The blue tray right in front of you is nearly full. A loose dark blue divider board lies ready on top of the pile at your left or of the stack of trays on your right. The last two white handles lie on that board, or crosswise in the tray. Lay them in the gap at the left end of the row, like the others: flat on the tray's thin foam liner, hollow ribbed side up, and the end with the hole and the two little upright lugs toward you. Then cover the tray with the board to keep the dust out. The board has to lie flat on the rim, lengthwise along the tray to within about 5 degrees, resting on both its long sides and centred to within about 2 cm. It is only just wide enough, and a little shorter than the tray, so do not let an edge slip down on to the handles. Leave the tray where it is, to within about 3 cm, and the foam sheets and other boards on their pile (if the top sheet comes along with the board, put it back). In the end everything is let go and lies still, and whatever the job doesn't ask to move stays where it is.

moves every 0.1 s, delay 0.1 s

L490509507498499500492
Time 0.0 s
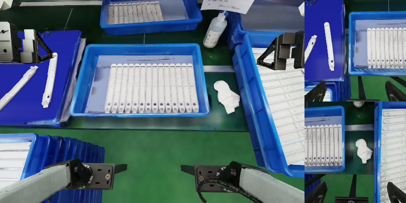C567 R575566304499589545600503497093 L429564309499587549600501500093

L480518513496498499492
L471526520494498499495
L478521517495499499500
L480519518497501499491
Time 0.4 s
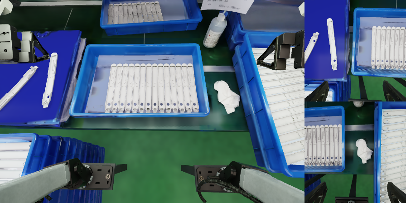C567 R575566304499589545600503497093 L422569312497590543600501504085

L480518518497501498491
L473523521496500498495
L480519518497500498500
L480517519498501499491
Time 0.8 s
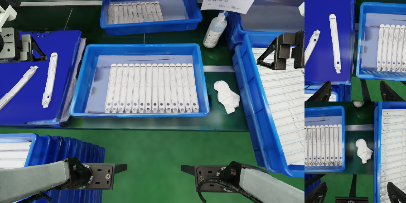C567 R575566304499589545600503497093 L415577317498593537600500506077

L479515519499500499491
L472519522497499499495
L478514519
L478514519498500499491
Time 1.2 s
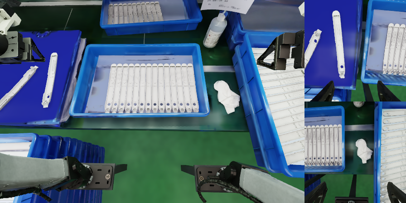C567 R575566304499589545600503497093 L407585322498595532600499508068

L476513519498500499491
L470517522497499499500
L477515516
L480520514497499499492
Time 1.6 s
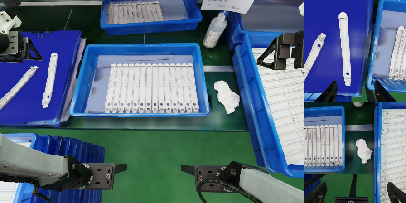C567 R575566304499589545600503497093 L400591328499596528599498510060

L480521514497499499492
L476523518497498500500
L479520515497499500500
L486521510497499500500
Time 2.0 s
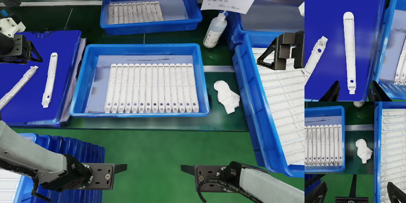C567 R575566304499589545600503497093 L394599332500597523599497512052

L492517506
L493516505
L495519503498499500500
L496520502
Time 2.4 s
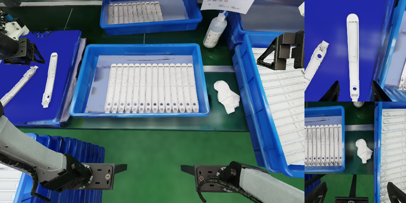C567 R575566304499589545600503497093 L392603335500597523599498512052

L496519501
L497518500
L498516500
L498516500
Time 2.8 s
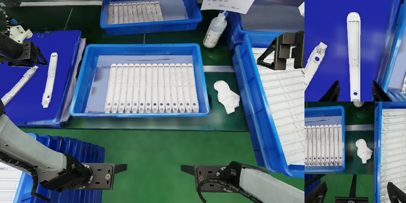C567 R575566304499589545600503497093 L391607335499598522599498512052

L498516500497499499500
L498514499497499499500
L499511499497499499500
L499509498
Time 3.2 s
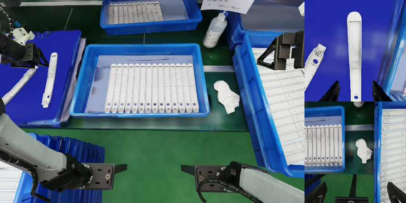C567 R575566304499589545600503497093 L391609336499598522599498512052

L500508498
L500508498
L500508497497499499500
L500507497
L500504498
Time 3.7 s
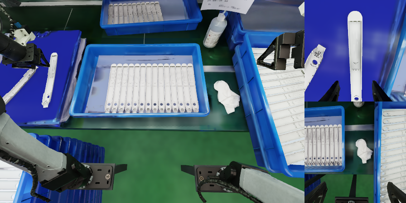C567 R575566304499589545600503497093 L391611336499598521599498513052

L501502498
L501501498
L501500498
hold
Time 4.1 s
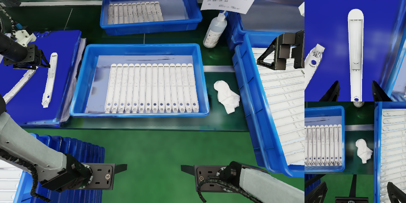C567 R575566304499589545600503497093 L391611336500598520599498513052

hold
hold
hold
hold
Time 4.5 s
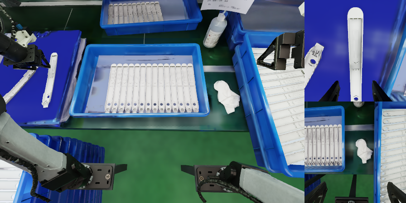C567 R575566304499589545600503497093 L391612336500598519599497513052

hold
L500510501
L500519502
L500521504
L498517508
L497514511503500502500
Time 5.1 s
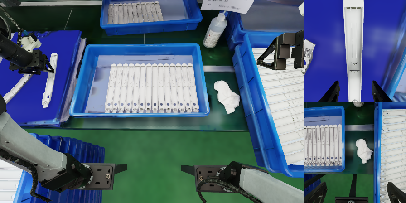C567 R575566304499589545600503497093 L392617334501599516599496514052

L496513510503500502500
L497510508
L497509507
L498508507
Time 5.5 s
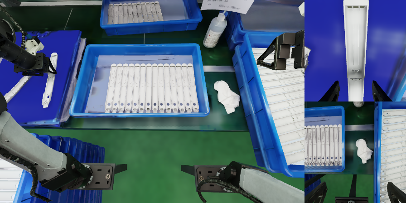C567 R575566304499589545600503497093 L391621335501599517599497514052

L498509507
L498510507
L498509507
L499506506
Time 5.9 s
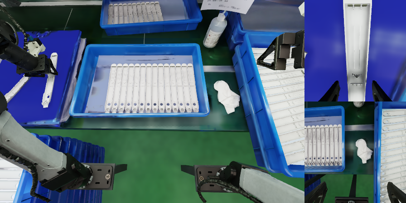C567 R575566304499589545600503497093 L391624335500598518599497514052

L499503506
L499501505
L499500505
L499500505
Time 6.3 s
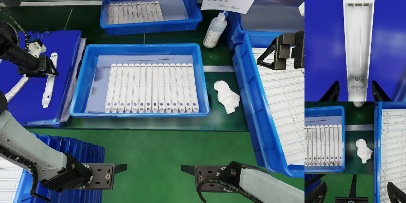C567 R575566304499589545600503497093 L391625336500598518599497514052

L499500505
L500500504
L500500504
L500499503
hold
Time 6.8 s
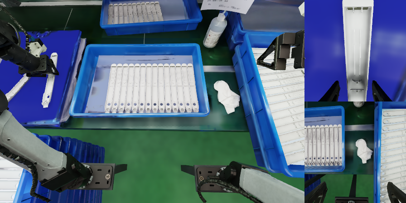C567 R575566304499589545600503497093 L391625337500598519599498514052

hold
L499499501500500500463
L499499501500500500463
L499499501500500500481
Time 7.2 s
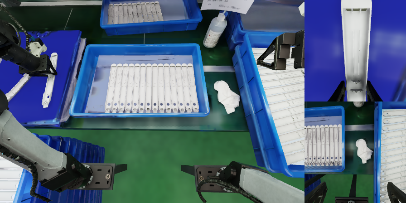C567 R575566304499589545600503497093 L391625337500598519599497514030

L499499501500500500491
L499499500500500500491
L499499500500500500491
L499486498
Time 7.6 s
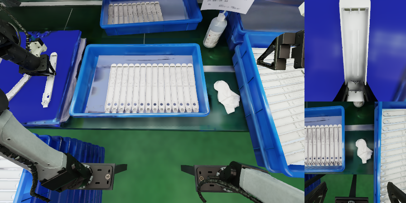C567 R575566304499589545600503497093 L391625337500598519599497514025

L500474496
L505455495
L511443494
L525450492499502500490
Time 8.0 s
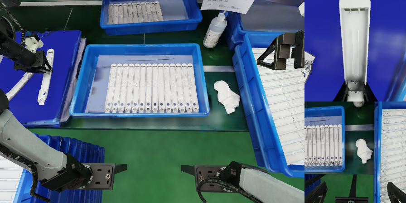C567 R575566304499589545600503497093 L390618338500598519599498514025

L539462491499503500490
L549475489498504499490
L551481489499503500490
L547486490499502500490
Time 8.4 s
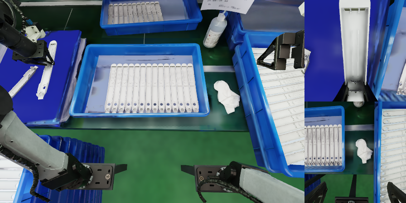C567 R575566304499589545600503497093 L401609339500598518600498509025

L544488490
L544489493501501501490
L544490493
L543489495502501502490
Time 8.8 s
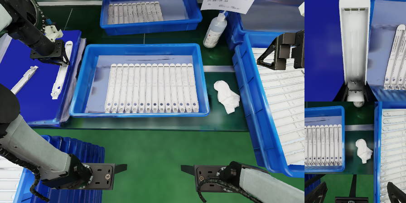C567 R575566304499589545600503497093 L417609338502599515600497505025

L540495496503501502490
L538502497503501502490
L533506496
L526513498504499501490
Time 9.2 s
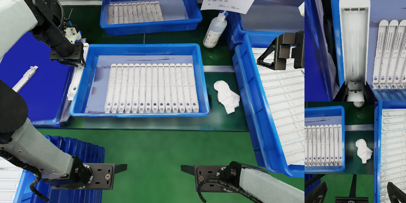C567 R575566304499589545600503497093 L431612337501599513600499500025

L520520500505499501490
L512515500505498501490
L508516503505498501490
L505516506506498501490
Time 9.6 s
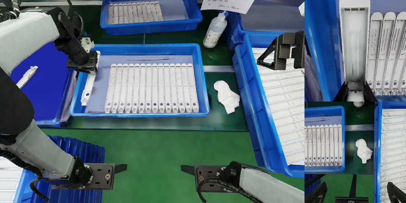C567 R575566304499589545600503497093 L438620336501599512600499499025

L504520503505499501490
L503515501503500500490
L503514502
L502513502
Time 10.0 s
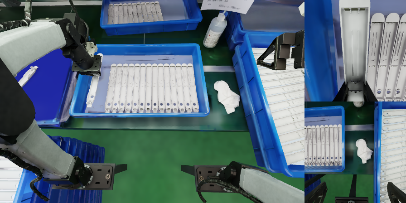C567 R575566304499589545600503497093 L439626337500599515600500500025

L503517499
L503517497
L503515498
L503512498
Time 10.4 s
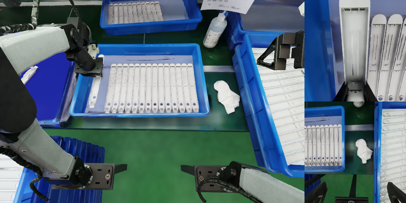C567 R575566304499589545600503497093 L440630338500599516600499500025

L503512498
L503512496
L502511496
L501508496
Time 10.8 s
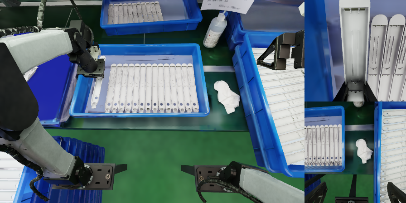C567 R575566304499589545600503497093 L441632338501599517600499500025

L501506496
L501504496
L501504495
L501504494
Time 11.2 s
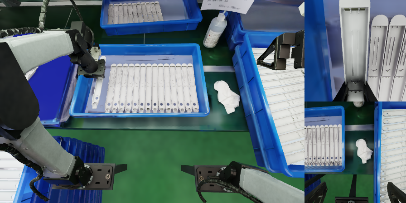C567 R575566304499589545600503497093 L441633339501599517600499500025

L501504494
L500503495
L500500498
hold
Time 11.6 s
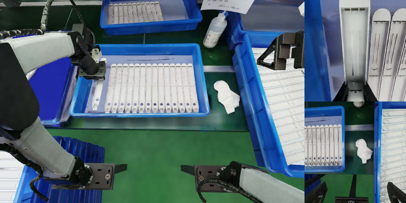C567 R575566304499589545600503497093 L441635337501599515600499500025

L500498500
L500498500
L500498500
L500498500
L500498501
L500498500
L500497501
L500498501
L501505500
L502512500
L502515500501501500490
L501515501
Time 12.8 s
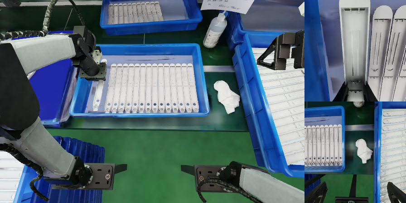C567 R575566304499589545600503497093 L441636337500599516600500500025

L501515502
L500515503
L500514502
L500515501
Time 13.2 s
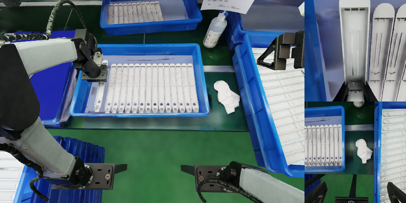C567 R575566304499589545600503497093 L442639337501598518600499500025

L500517499
L500519498
L500519498
L500516499
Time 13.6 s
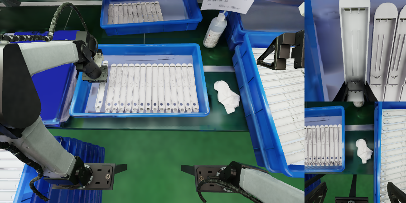C567 R575566304499589545600503497093 L442641337501598518600499500025

L500512499
L500510499
L500510498
L500510498
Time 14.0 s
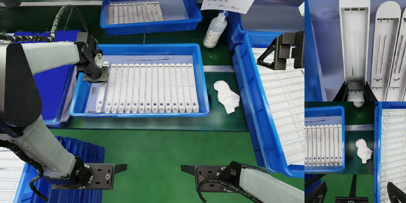C567 R575566304499589545600503497093 L442642338501598519600499500025

L500509498
L500506498
L500502499
hold
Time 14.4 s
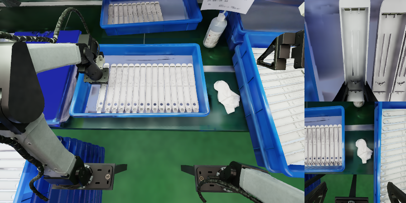C567 R575566304499589545600503497093 L442644337501599517600500500025

hold
L500500500499500500514
L500500500500500500509
L500500500500500500506
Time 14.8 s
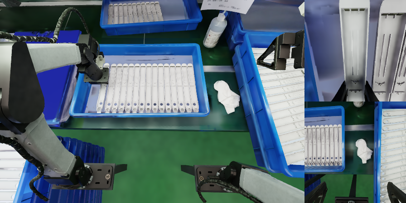C567 R575566304499589545600503497093 L442644337501599517600500500032

hold
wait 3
L499487498
L499473497
L497457496500494500500
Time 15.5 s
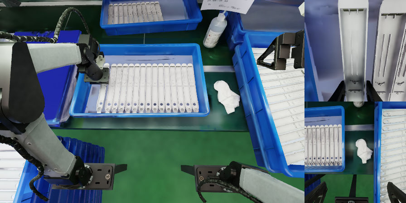C567 R575566304499589545600503497093 L442644337500599516600500500034

L495442498501489500500
L492431502504481500500
L488429501505476500500
L480441494503472500500
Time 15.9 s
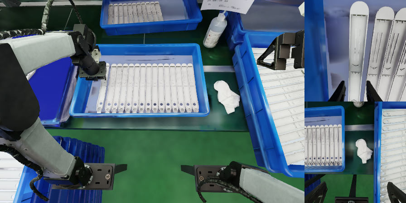C567 R575566304499589545600503497093 L441632337499599515600500508034

L474453489501470499500
L470466487500469500505
L471472489501469500505
L471475491503469500500
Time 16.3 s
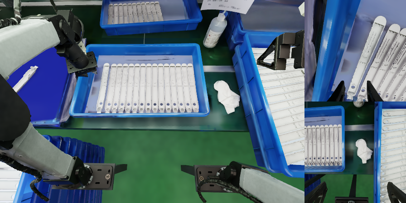C567 R575566304499589545600503497093 L435622335496599513594500535037

L470475492504469500500
L466476493505469501500
L465477493505469501500
L465478494505470501500
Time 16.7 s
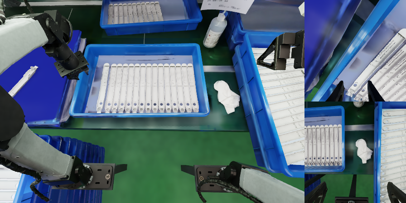C567 R575566304499589545600503497093 L426621331493599510580500560038

L465478494505470501500
L465478494505470502500
L465479494505470502500
L465480493505470502505
